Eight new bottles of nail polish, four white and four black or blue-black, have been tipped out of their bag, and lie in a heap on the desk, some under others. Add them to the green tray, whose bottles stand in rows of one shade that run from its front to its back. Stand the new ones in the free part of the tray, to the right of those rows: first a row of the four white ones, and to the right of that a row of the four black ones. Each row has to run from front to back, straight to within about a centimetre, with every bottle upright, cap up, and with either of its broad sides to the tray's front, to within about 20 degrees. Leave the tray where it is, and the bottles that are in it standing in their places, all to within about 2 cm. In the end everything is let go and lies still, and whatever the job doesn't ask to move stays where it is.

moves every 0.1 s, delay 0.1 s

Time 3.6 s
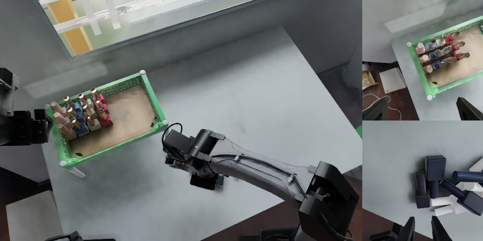C567 R521699294517598504528491596024 L416640312501588548600497504092

R492503501500494497500
R494503501500495497500
R496501501501496498500
R498499502501497498500
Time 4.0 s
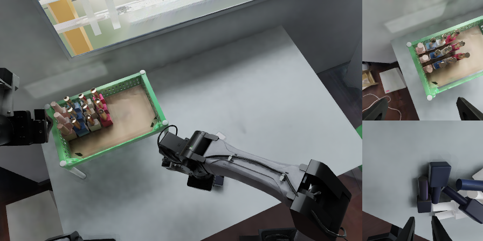C567 R519701294518598504525492597024 L416640312501588548600497504092

R498498502501498498500
R499498501501498498500
R499498501501498498500
R499498501501498498500
R500498501501498498500
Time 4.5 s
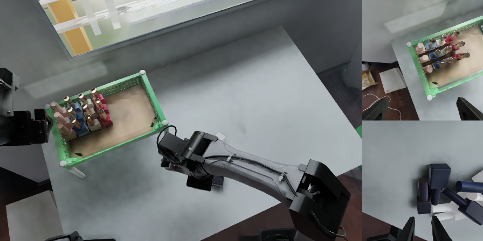C567 R519701294517598505524491597024 L416640312501588548600497504092

R502498500
R503499499
R503499499
R504499498
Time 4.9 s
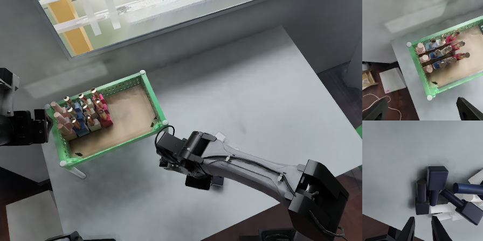C567 R518700295518598506522490597024 L416640312501588548600497504092

R504500498
R504500498
R503500498
R502500499
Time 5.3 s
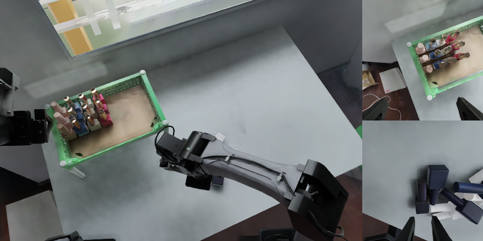C567 R518700294519598506522490597024 L416640312501588548600497504092

hold
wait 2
R501512500
R502522500
R502528500
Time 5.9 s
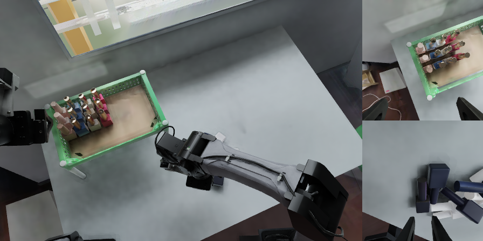C567 R519701294519598505522490597024 L416640312501588548600497504092

R500531501
R497527504
R496522505502501503500
R496519506502501503500
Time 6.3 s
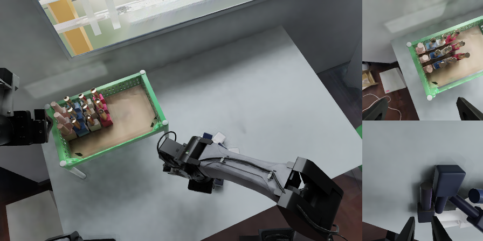C567 R521708293522597504521491597024 L416640312501588548600497504092

R496518505502501503500
R498517505502501503500
R499517504502500502500
R499516504
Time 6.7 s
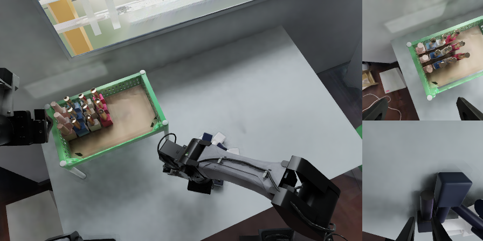C567 R520711293521598504521491597024 L416640312501588548600497504092

R498515504
R498512504
R498509504
R499508503
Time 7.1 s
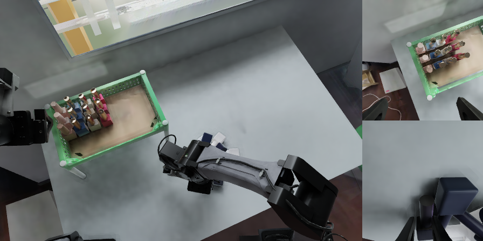C567 R520713293521598505521491597024 L416640312501588548600497504092

R499507503
R500507502
R500507503
R500506502501501502481
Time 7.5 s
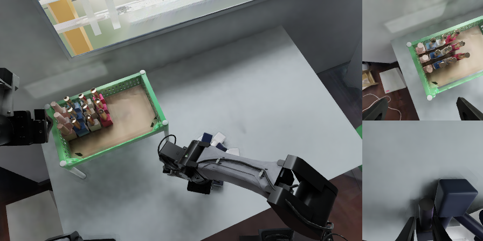C567 R520714294521598505521490597024 L416640312501588548600497504092

R499504502500501502481
R499502502500501501489
R499502501500501501490
R499502501500501501490
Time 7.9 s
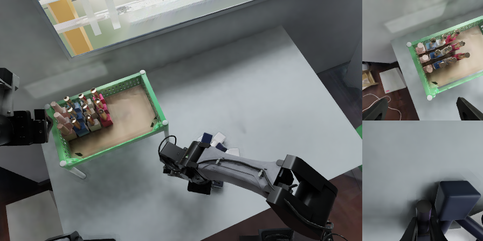C567 R520715294520598506521490597017 L416640312501588548600497504092

R500502501
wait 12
R501483500
R502464500
R497442503502503503490
R494421505504504505490
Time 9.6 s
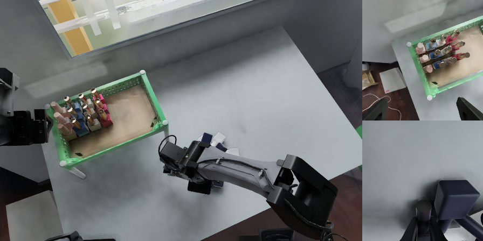C567 R520713294521598506521490597017 L416640312501588548600497504092

R495430502504503505490
R494432504507506508490
R493437506509509509490
R485434512512512513490
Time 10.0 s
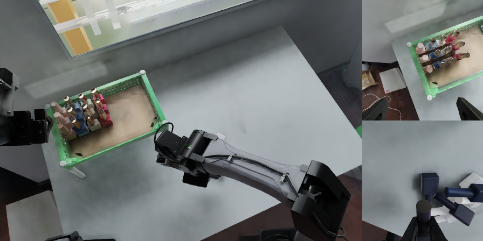C567 R515698298513599511525486596017 L416640312501588548600497504092

R478429517516513518490
R477428518517513519490
R477431518518513520490
R475432520518514521490
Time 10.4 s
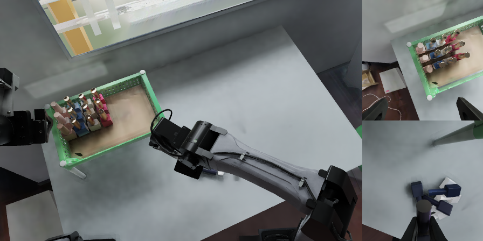C567 R508684304500597523538479590017 L416640312501588548600497504092

R473433520519514522490
R469431521520513524490
R466429522521513526490
R466430524522513527490
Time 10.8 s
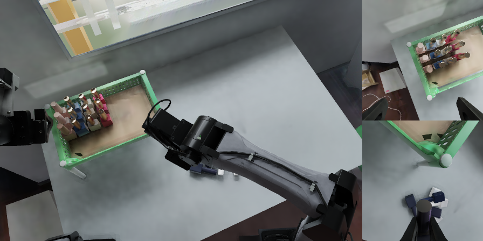C567 R500671312490592538553472580017 L416640312501588548600497504092

R465429526522514527490
R464432527523514528490
R462433529523514529490
R461443531522514528490
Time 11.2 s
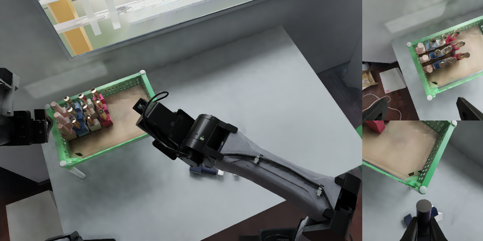C567 R493661318480582554565470570017 L416640312501588548600497504092

R459448533522514528490
R456454536522515528490
R455458537522515529490
R456460538522515530490
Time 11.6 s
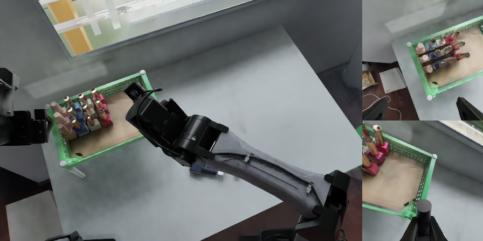C567 R484656328475568569577471557017 L416640312501588548600497504092

R457460539523515531490
R460462539523515532490
R462466539523515532490
R466472538523514532490
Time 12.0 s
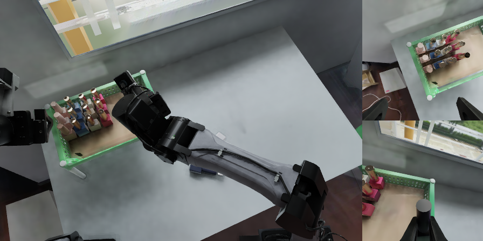C567 R473656340473550582587477543017 L416640312501588548600497504092

R469477536523513531490
R475484530521512528490
R483489526518511525490
R490487520515509521490
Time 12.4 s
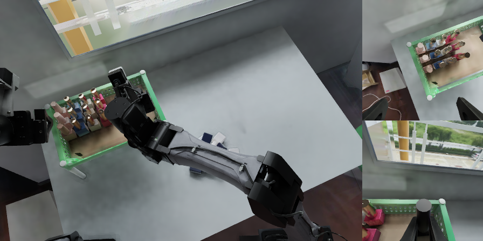C567 R464661349474531591594488531017 L416640312501588548600497504092

R495486513512507517490
R498484509510505514490
R500485506508504511490
R500488505507503509490
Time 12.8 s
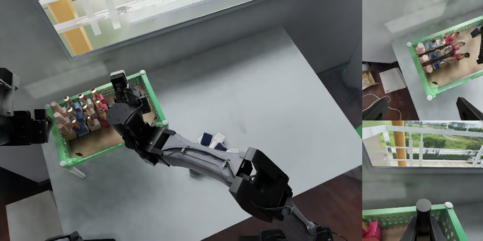C567 R462665353476522595596494526017 L416640312501588548600497504092

R500489504506503508490
R500490504505502507490
R499490503505502507490
R499491503504502506490
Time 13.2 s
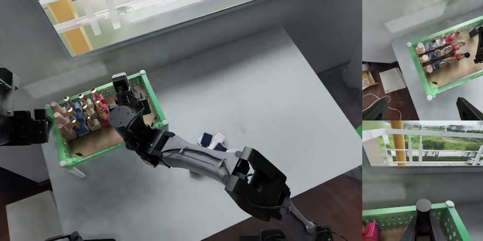C567 R462668353476519595597496525017 L416640312501588548600497504092

R499492503504502506490
R499492503504502506490
R500489503504502506490
R500486502504502506490
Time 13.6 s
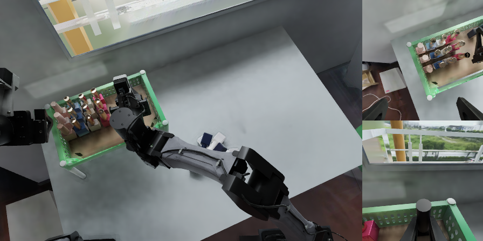C567 R462670353476519595597496525017 L416640312501588548600497504092

R500484502504502506490
R500483502504502506490
R500483502503502506490
R500485502503501505490
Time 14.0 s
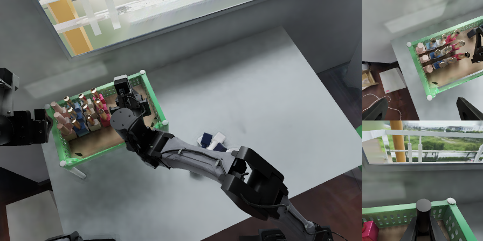C567 R462669353477518596597497524017 L416640312501588548600497504092

R499488502502501504490
R499489501502500503490
R499491501
R498493501
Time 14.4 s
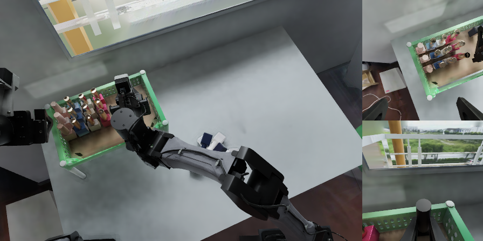C567 R462668354477516596597499523017 L416640312501588548600497504092

R499494500
R499494501
R499495500
R499495500
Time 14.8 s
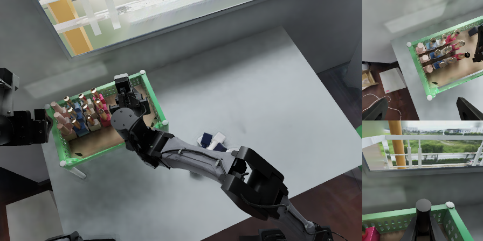C567 R462667354477515596597500523017 L416640312501588548600497504092

R500497500
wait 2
R500502499
R500505498
R501507497
R501510497
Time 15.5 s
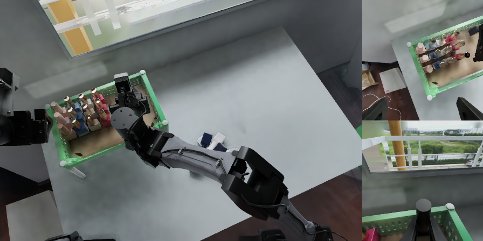C567 R462666354477514596597500523017 L416640312501588548600497504092

R501513497
R501516497
R501519497
R502520497498500497490
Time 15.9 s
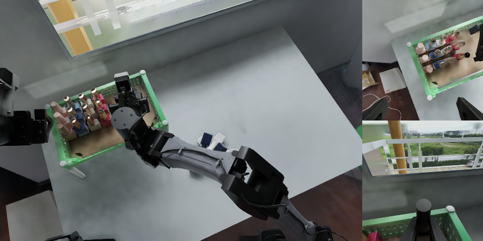C567 R462665354477512596597502523017 L416640312501588548600497504092

R502521497498500497490
R502521497498500496490
R502521497498500496490
R502522497498500496520
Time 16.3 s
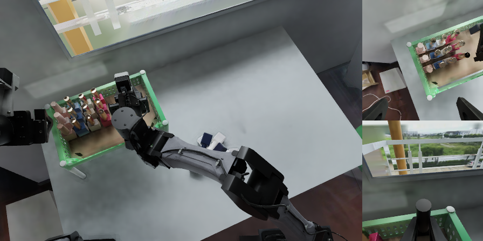C567 R462665354477512597597503523017 L416640312501588548600497504092

R501519497498500497520
R500513498499500498515
R499510498
R499508498
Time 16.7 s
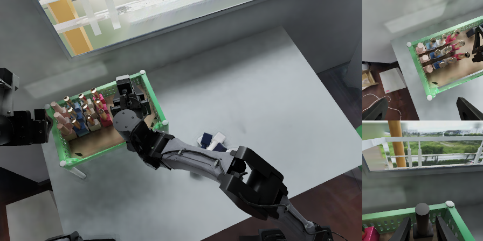C567 R463668354477513596597501523035 L416640312501588548600497504092

R499505498
R499502498
hold
hold
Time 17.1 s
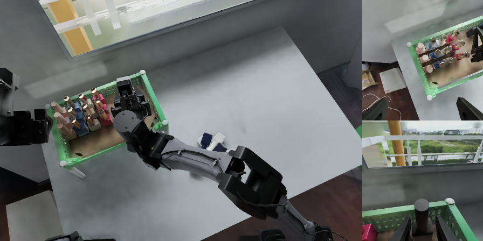C567 R463670354477514596597501523035 L416640312501588548600497504092

hold
R502488491 L508502500500505502460
R504477482 L516505500500510504460
R505469478 L518506500500512505466
R509452473499499501500 L519506499501514507486
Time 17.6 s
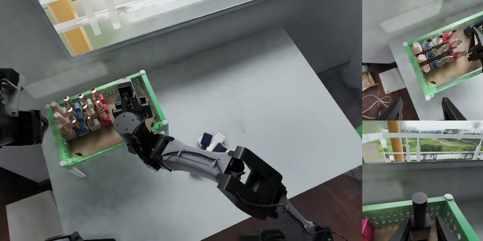C567 R464672352479516596598498522035 L419642312503589546600497499050

R515438472498499503500 L519503499502515508493
R522432473498500504500 L521502499503516508500
R519445480498501504500 L514500500503512507500
R526460484495501502500 L513501500503511507500
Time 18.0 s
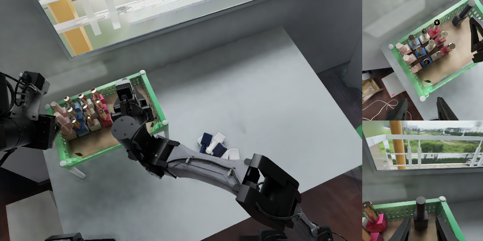C567 R466660345477516596597499523035 L427644312506589544599502484040

R534474485492501499500 L515502499503513507500
R543476484490501497500 L520504499503515508500
R536473487492501500500 L514502499503512506500
R538471489492501502500 L514502499503512506500
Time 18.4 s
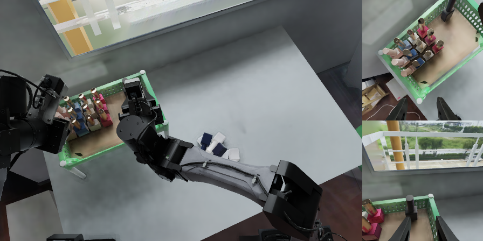C567 R474655341479522595598498522035 L433646312507590543595506471040

R543477491491501501500 L515503500503513507500
R551484492489501499500 L520504499503516508500
R542484494491500500500 L515502499503512506500
R542483493490500501500 L513502499504512506500
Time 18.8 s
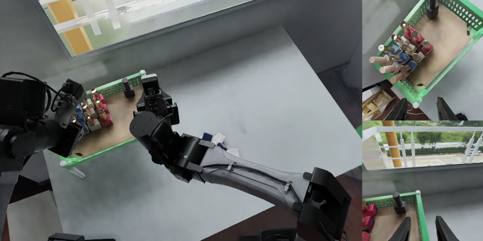C567 R485650339482529594598499520035 L439649311509590542590511458040

R544486491489499501500 L515503499504512506500
R550489489488500500500 L520504499504515507500
R542488491490500500500 L515502500503512506500
R542487490490500501500 L514502500504512506500
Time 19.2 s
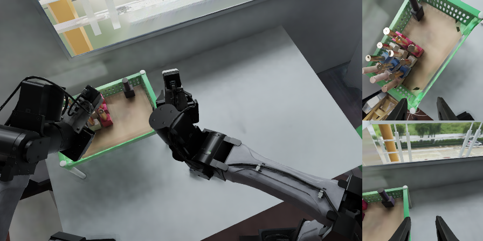C567 R498647337484538591598500518035 L446651311510591541582516445040

R544491489489499500500 L515504500503513507500
R552492488488500500500 L519506500503515507500
R543490489490500501500 L514504500503512506500
R542490487490500501500 L514505501502512506500
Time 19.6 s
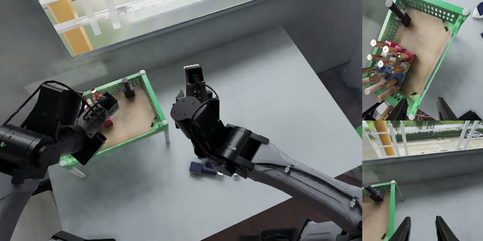C567 R510645336486545588599500516035 L452652310512590541573520435040

R543493486489499500500 L516507501502513507500
R551494486487500499500 L521509501502515507500
R543493487489500500500 L516510502501512506500
R542493485489500500500 L515510503501512506500
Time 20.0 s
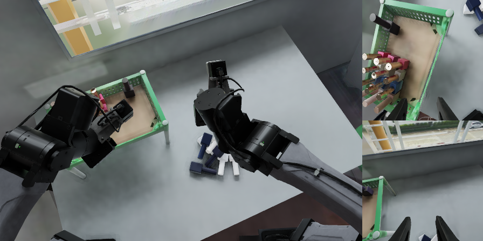C567 R523644336488553584599500514035 L458654309513591540562524426040

R543493483489499500500 L517509503502513507500
R550491483488499500500 L521511502502515508500
R542488484491499501500 L517509502501512507500
R540487482491498501500 L516510502501512507500
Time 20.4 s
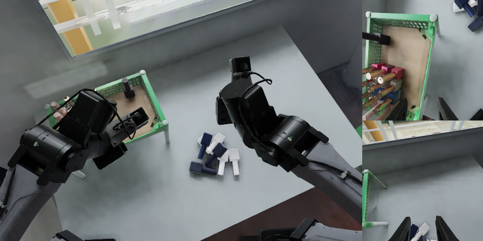C567 R533645334491560579599501511035 L464656308514591539552527419040

R539488481490498500500 L517509502501513507500
R546486481490499500500 L521510501502515507500
R537482482493498501500 L516509501502512506500
R536481480493497502500 L516509501502512506500
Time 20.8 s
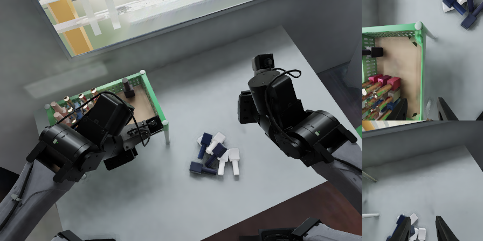C567 R546646333494568573600500508035 L470659308514592537540529413040

R538482479492497502500 L517510501502513507500
R545482479491498501500 L522512501501515508500
R534482479494497501500 L517510501501512506500
R532483476493496501500 L517508502502512506500
